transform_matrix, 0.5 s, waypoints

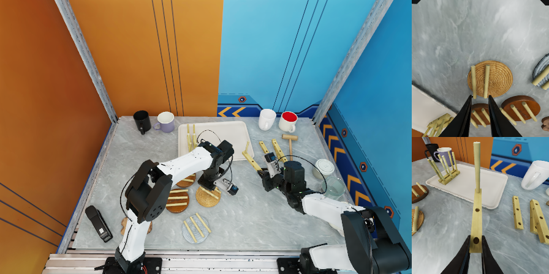R 346 -187 88, 74 42 -52, 50 -87 0, 18. L 292 26 64, 4 -4 -100, -84 54 -5, 28. Camera -129 51 874, 65 0 -76, 0 -100 0
right matrix: 0.453 0.495 0.741 0.346 0.261 -0.869 0.421 -0.187 0.853 0.002 -0.523 0.088; gripper: 0.018
left matrix: -0.544 -0.838 0.037 0.292 -0.839 0.543 -0.040 0.026 0.013 -0.053 -0.999 0.064; gripper: 0.028

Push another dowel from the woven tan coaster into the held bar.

right matrix: 0.449 0.494 0.744 0.346 0.261 -0.869 0.420 -0.188 0.855 0.006 -0.519 0.088; gripper: 0.000
left matrix: -0.554 -0.832 -0.007 0.284 -0.832 0.554 0.005 0.033 -0.001 0.008 -1.000 0.059
